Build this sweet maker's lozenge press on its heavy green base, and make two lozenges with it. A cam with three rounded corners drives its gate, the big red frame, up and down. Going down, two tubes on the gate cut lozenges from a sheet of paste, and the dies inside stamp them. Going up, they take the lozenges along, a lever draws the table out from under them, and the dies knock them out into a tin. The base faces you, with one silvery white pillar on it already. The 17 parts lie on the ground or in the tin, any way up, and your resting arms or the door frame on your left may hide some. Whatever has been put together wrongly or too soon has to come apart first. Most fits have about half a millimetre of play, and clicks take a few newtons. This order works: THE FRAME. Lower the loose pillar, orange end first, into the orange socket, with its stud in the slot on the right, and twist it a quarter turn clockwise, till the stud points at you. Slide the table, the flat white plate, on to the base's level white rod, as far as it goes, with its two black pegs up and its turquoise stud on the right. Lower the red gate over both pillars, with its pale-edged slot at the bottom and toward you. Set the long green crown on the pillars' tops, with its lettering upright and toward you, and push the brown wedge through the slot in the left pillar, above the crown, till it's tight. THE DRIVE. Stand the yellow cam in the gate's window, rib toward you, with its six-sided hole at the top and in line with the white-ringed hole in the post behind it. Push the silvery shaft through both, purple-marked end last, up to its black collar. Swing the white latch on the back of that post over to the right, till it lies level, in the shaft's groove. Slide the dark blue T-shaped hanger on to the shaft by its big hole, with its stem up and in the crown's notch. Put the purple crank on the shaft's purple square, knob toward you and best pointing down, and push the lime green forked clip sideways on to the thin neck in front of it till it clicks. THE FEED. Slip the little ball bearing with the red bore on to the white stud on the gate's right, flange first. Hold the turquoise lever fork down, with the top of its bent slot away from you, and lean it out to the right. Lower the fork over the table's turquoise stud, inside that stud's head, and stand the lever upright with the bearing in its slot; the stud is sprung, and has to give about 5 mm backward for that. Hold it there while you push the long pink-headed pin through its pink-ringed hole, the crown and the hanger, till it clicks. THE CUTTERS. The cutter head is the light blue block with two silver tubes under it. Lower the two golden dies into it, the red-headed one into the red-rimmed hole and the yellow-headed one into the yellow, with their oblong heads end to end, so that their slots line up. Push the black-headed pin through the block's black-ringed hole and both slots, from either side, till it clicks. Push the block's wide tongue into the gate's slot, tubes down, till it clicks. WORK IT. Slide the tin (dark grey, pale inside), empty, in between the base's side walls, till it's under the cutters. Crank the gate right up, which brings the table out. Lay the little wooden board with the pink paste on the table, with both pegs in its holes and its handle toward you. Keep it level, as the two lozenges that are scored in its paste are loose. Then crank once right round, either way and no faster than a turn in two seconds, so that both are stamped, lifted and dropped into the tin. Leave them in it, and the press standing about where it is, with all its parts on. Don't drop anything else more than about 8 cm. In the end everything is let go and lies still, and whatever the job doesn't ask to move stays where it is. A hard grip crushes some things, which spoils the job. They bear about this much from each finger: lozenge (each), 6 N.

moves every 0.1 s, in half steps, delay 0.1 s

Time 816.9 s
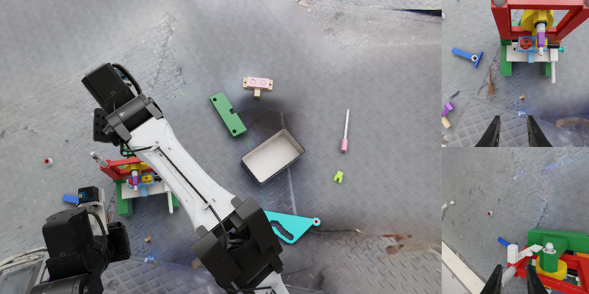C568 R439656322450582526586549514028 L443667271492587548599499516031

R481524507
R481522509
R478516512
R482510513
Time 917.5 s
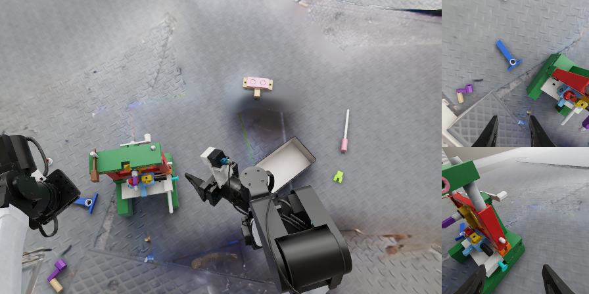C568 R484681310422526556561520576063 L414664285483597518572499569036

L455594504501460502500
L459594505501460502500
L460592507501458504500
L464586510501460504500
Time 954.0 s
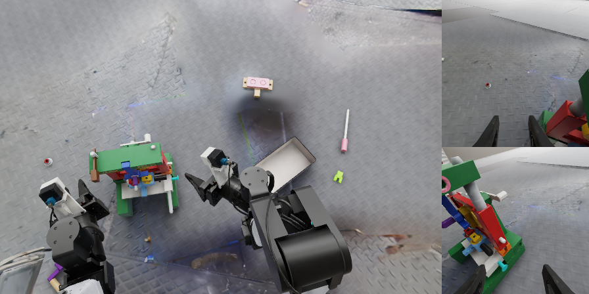C568 R484681310422526556561520576063 L414670296454532583587497550034

L424542524491466489500
L426540525493466490500
L424546526491464489500
L423552524491460487500
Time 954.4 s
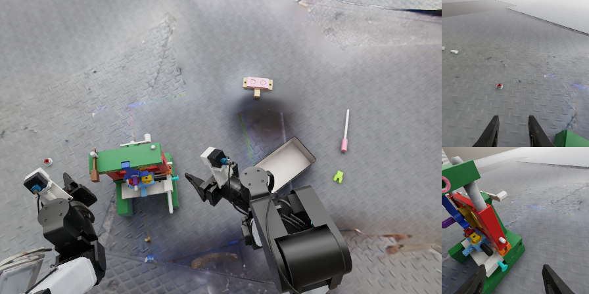C568 R484681310422526556561520576063 L403674300443536574579496562034

L426550525491462489500
L428554525491462489500
L428560525489462488500
L433560524489462488500
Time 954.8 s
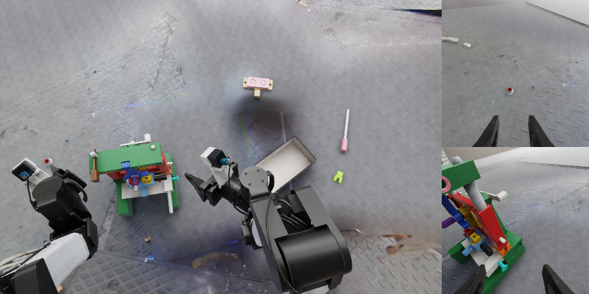C568 R484681310422526556561520576063 L391679307433541562566496575034

L435566525489462488500
L437572526489462488500
L443574525489464488500
L448574521488466490500
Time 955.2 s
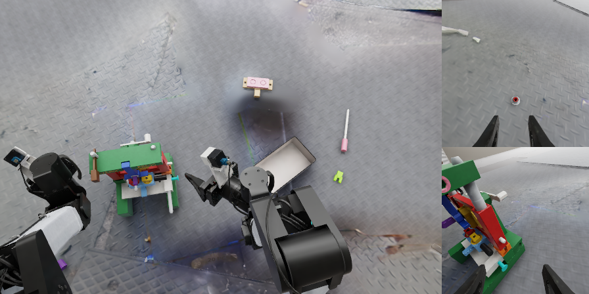C568 R484681310422526556561520576063 L382684314426544551555495583034

L459568513488470490500
L465564513490472493500
L470562510490476493500
L472562511490478493500
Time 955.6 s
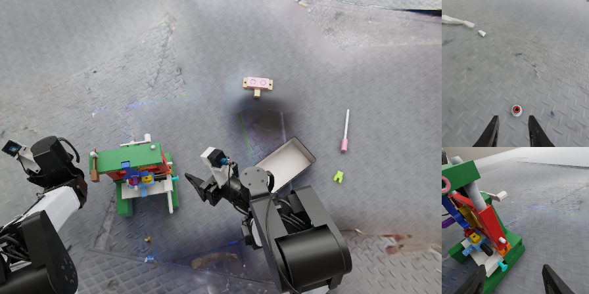C568 R484681310422526556561520576063 L376691319422548541545496589034

L483552501490482493500
L485550500491484495500
L488548499491484495500
L486548504493486496500
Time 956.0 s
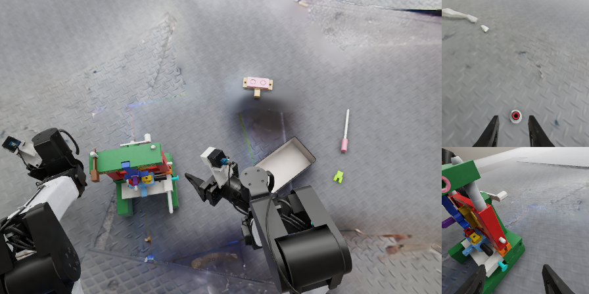C568 R484681310422526556561520576063 L373694322421550535539497592034

L492546500493488496500
L495544496493488496500
L494542498492490498500
L493540502494490498500
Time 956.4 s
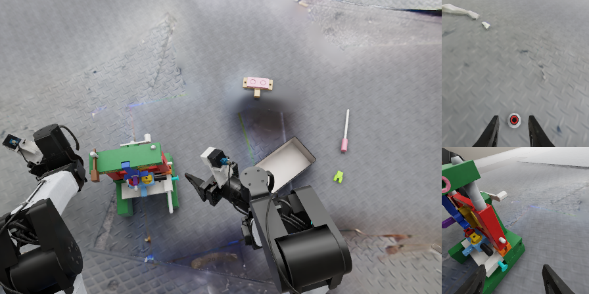C568 R484681310422526556561520576063 L371697324420551532536497593034

L493542502494490498500
L494542500492490498500
L497538497492490498500
L500536494494492498500
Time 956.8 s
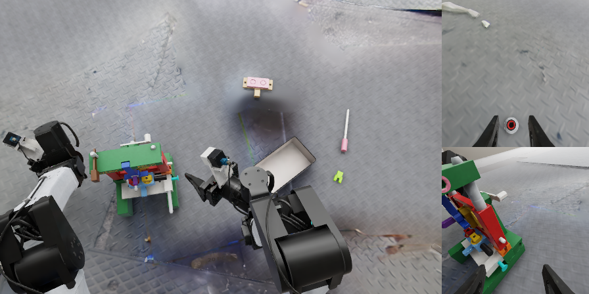C568 R484681310422526556561520576063 L370699326420552530534497594034

L503532490494494498500
L503532490494494498500
L503532490494494498500
L502532492494494498500
